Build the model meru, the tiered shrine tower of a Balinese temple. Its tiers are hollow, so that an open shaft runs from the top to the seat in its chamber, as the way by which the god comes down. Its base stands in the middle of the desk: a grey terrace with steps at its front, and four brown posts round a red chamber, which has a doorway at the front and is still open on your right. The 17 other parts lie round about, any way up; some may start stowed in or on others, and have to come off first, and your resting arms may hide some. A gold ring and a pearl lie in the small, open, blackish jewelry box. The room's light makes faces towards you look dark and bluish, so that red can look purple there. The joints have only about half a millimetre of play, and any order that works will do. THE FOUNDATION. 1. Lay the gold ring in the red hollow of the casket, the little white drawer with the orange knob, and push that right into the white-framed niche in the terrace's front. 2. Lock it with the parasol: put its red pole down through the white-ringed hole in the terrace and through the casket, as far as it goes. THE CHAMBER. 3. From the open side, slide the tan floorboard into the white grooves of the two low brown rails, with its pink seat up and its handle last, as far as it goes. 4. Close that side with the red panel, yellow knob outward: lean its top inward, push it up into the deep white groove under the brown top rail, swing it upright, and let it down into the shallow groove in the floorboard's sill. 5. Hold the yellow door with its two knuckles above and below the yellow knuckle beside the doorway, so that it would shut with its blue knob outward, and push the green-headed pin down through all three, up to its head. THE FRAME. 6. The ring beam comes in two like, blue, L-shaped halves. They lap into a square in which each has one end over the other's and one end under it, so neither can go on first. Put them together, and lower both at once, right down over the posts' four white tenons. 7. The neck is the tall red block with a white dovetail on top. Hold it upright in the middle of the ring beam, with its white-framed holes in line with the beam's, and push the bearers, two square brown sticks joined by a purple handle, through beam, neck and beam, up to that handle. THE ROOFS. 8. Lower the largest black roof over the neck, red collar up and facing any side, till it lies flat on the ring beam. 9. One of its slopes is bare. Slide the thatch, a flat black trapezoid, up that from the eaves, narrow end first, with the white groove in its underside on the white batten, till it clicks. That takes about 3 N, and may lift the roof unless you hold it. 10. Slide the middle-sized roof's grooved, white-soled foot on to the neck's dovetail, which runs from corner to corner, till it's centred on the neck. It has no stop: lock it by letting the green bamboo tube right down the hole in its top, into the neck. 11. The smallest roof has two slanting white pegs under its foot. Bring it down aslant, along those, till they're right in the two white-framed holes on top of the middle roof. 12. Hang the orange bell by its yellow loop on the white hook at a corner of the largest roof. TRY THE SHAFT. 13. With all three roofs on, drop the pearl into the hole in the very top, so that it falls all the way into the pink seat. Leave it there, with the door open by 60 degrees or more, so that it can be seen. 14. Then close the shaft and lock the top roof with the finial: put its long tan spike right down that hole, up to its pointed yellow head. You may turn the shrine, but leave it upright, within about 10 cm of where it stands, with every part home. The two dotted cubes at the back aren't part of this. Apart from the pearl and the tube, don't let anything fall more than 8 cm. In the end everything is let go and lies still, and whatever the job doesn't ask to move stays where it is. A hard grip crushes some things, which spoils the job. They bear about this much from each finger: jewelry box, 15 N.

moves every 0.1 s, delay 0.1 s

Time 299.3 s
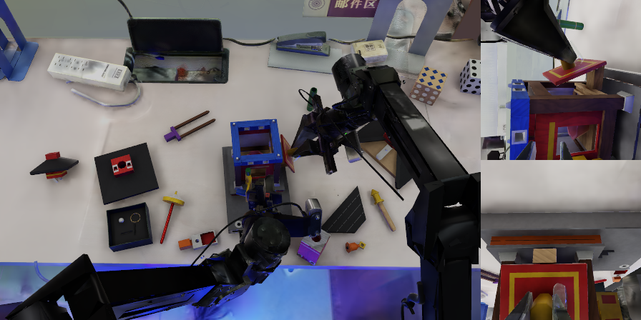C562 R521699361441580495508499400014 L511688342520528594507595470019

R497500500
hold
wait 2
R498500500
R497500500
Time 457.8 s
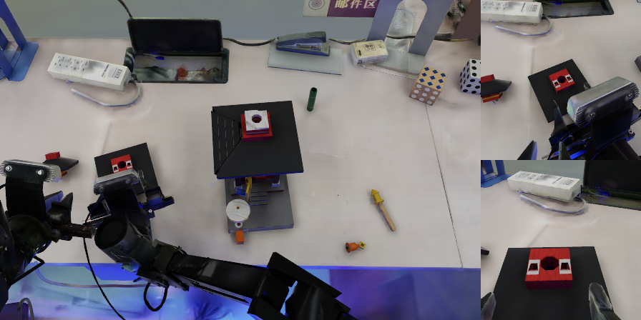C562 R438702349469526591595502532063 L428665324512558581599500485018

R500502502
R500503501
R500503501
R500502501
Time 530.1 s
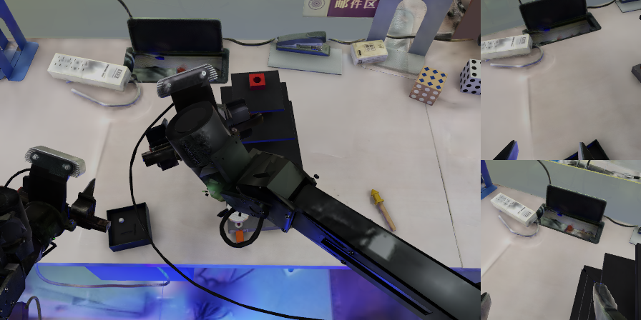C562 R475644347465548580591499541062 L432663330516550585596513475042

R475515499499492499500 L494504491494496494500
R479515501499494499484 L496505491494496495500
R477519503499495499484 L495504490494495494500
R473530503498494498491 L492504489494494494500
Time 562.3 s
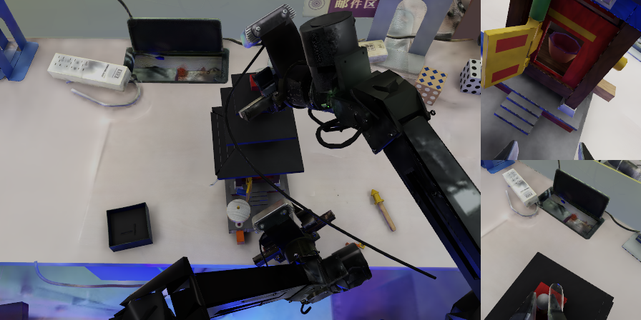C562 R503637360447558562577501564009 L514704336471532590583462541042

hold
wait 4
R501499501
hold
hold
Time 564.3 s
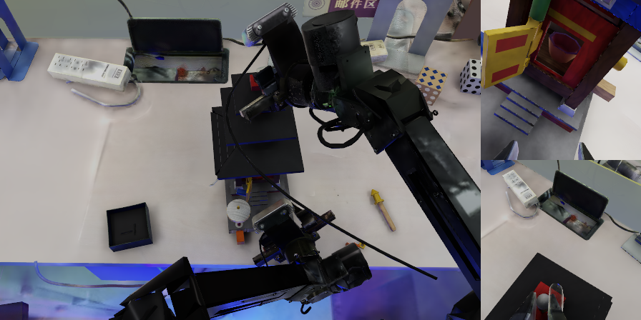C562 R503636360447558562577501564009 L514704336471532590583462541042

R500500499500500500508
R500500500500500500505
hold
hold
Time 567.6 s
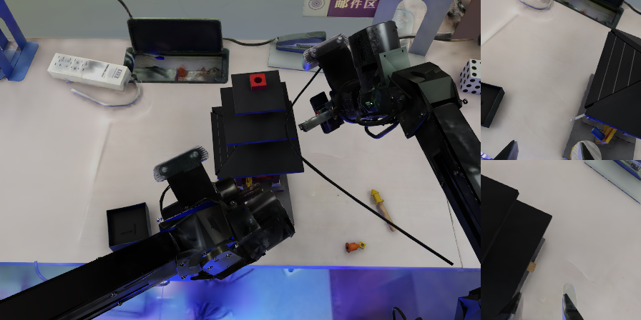C562 R534661361473584548587499550028 L476661323476565572590488541042

R518527498493503495500 L482491495494507499500
R517525497493503495506 L483496493495509500500
R520529495492503495506 L475498490494512500500
R525535494490504494500 L469492490495513499500
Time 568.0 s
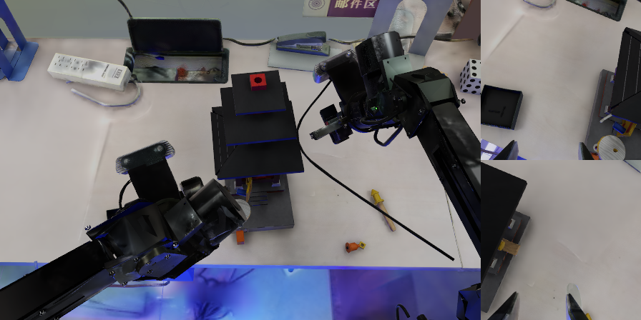C562 R541671360480589541589499546034 L465657321483569570594490532042

R518526496493503495500 L483495494497510499500
R517524493493503495505 L486501494498512500500
R521528490492503495505 L481503493498514500500
R526533489490504494500 L475500491499515499500
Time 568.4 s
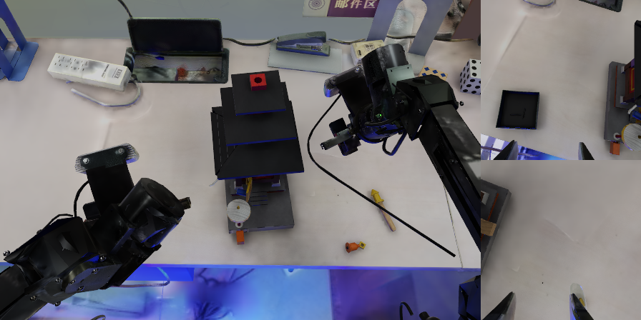C562 R548681357486593533590499543038 L455656317492571570598491520042

R518523493493503496500 L487500495499512499500
R517523491493502496500 L490505500501512500500
R520527487491502496500 L486510503502514500500
R525532484489503495500 L481509503504515500500
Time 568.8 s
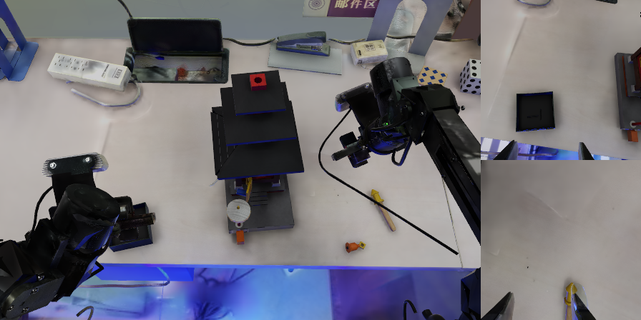C562 R555689354491596525592498540038 L445657316500570571599492508042

R517523488492502496500 L492504504503513499500
R516523486492502497500 L491507510505512500500
R517525484492502497500 L487510515506510501500
R518525483491503497500 L486509516507510502500
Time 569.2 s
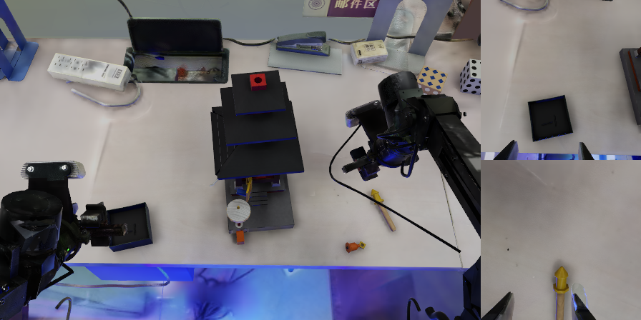C562 R562698349495599516593499537038 L437662318506568573600494497042

R514521487493502497500 L490505515507510501500
R509514491495501498500 L497502511505508500500
R506513493496500498500 L499500508505507500500
R505513494497500498500 L497500508505506500500
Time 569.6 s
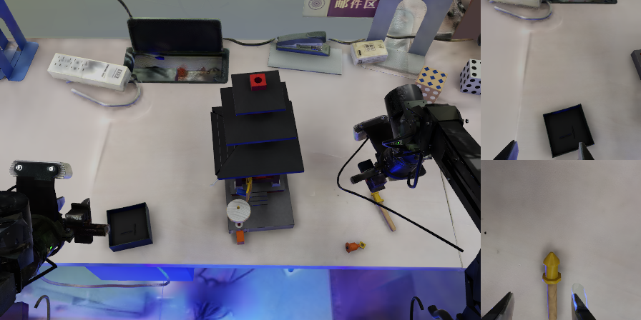C562 R565703347497599511594499535038 L432664321508564576600498491042

R505514494497500498500 L496500507505505500500
R505511495497501499500 L498499507505505499500
R504510495497501499500 L499498506505505499500
R503510494497500499500 L500499506505505499500
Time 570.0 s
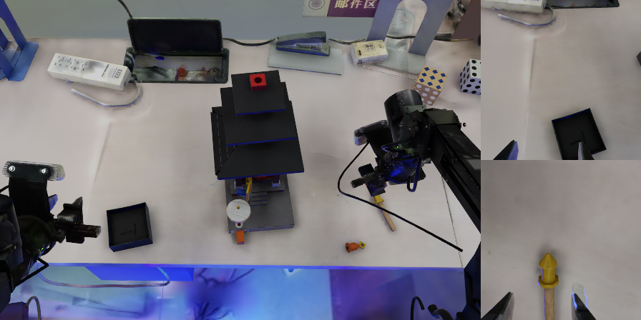C562 R566706346498600510594499534038 L428665322509561578599500489042

R503511494497500499500 L500499506504505500500
R503510495497500499500 L500499506504505500500
R503508495497500499500 L502498505503504499500
R502505495 L505497504503503498500
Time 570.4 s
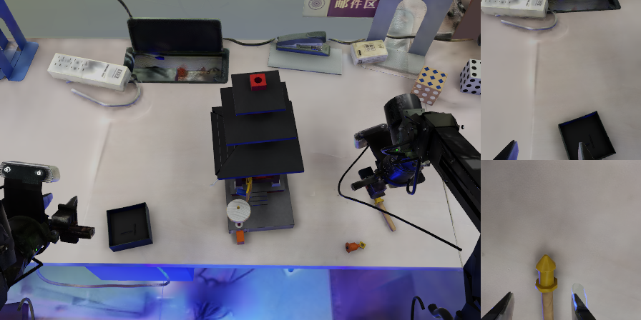C562 R566709346498600508594499534038 L426666323509560580599502487042

R502504495 L506496504503503498500
R502504495 L505497504502503498500
R502504495 L505497503502503498500
R502504495 L505497503502503498500
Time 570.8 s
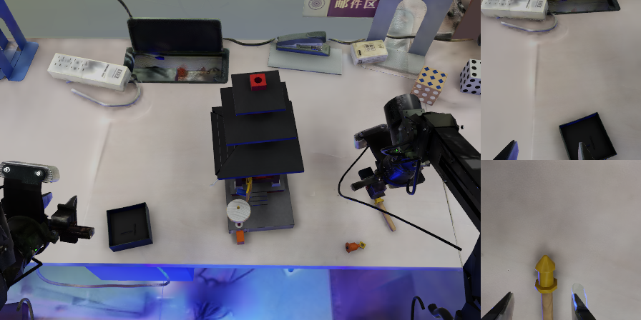C562 R567709346498600508594499534038 L427666323510559580599501486042

R502502496 L504498503
R501501497 L502499502
hold
hold
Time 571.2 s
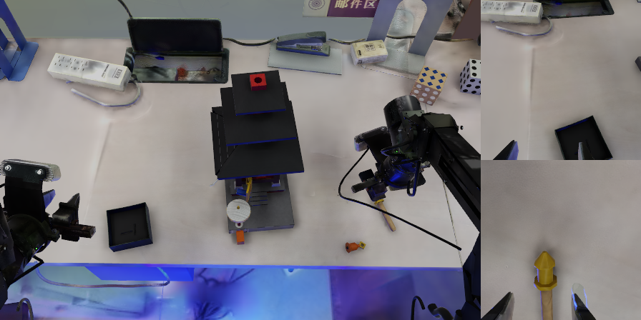C562 R567709345499600507594499534038 L427665324513558581599500484042

hold
R500507500
R500513501
R499512502501499500500
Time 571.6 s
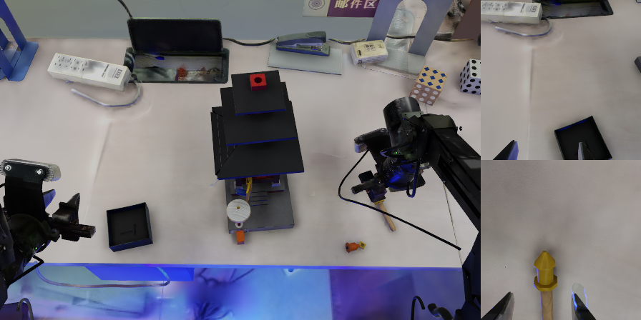C562 R567712344499600505594499534038 L428665324513558581599500484042

R499509503
R499507504
R499508503
R500507503
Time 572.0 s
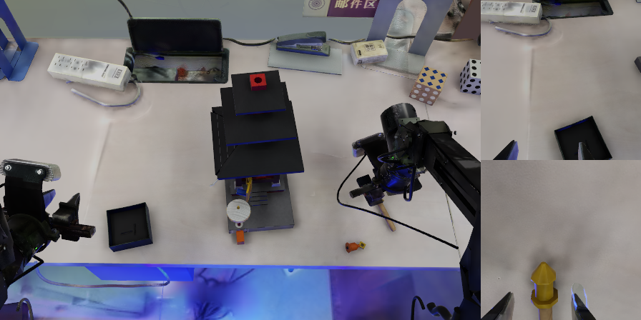C562 R567715344499600506594499535038 L427665324513558581599500484042

R500507503
R499507503
R499505502
R500502502
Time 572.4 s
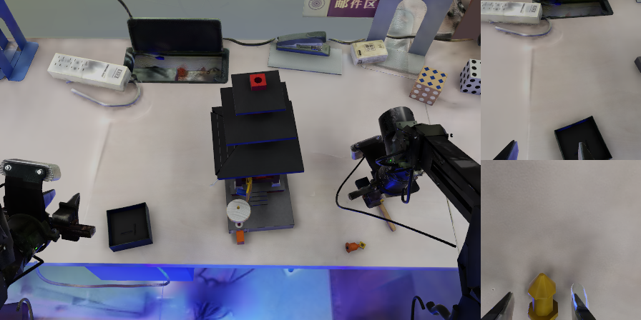C562 R567718345499600506594499535038 L427665324513558581599500484042

hold
R499500501501500500462
R499500501500500500462
R500499501500500500477
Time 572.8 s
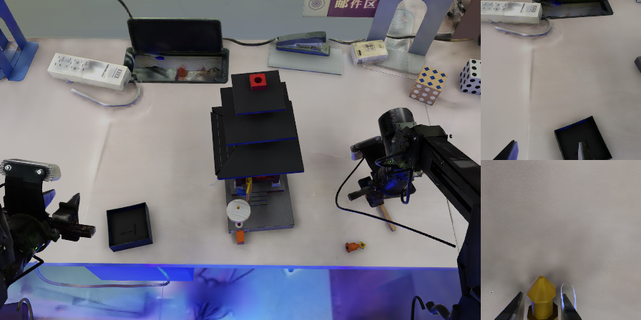C562 R567718345499600506594499535013 L427665324513558581599500484042

R500500501500500500489
R499499501500500500489
R499499501501500500489
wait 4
L504487499500501497500
L509474498500503495500
L517469504500506491500
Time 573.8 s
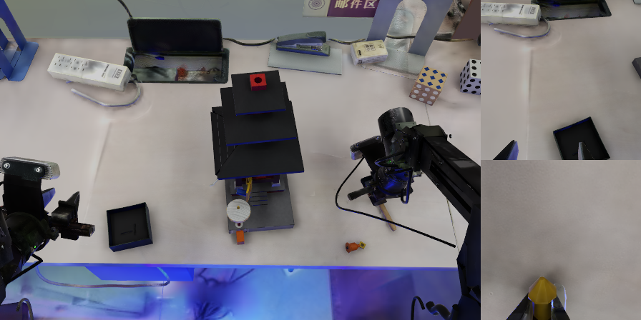C562 R567718345499600507594499535012 L429660324515556581598499482042

L523475510498508488500
L523482511497507488500
L523481512498507487500
L525478514498508486500
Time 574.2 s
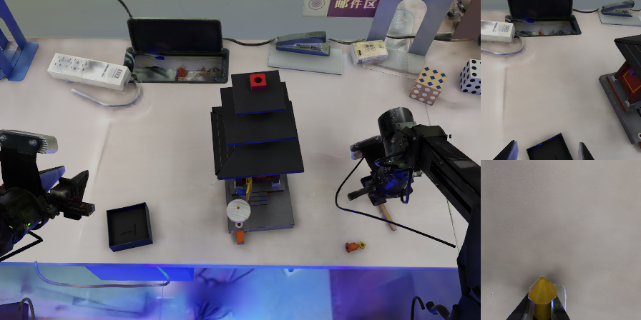C562 R567718345499600507594499535012 L437651329531554578595484474042

L522481512498507488500
L523481512498507488500
L526479514497508487500
L522483511498507489500
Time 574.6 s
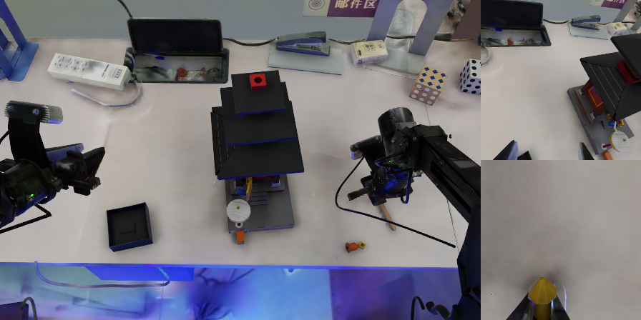C562 R567718345499600507594499535012 L445643335546550573589469465042

R500490500 L524482511497509488500
R500479501 L529478515496510486500
R500467502 L529479514495511486500
R499463501 L526483511496510488500
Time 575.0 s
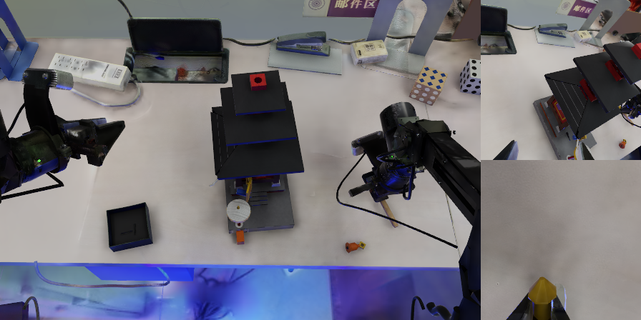C562 R567711346499600508594498535012 L455637342562544565578455457042

R499463499 L523484509496509489500
R498463500500499499490 L522486508496508490500
R498463502501499499490 L522486508495509490500
R498463504502499499490 L522486508495509490500
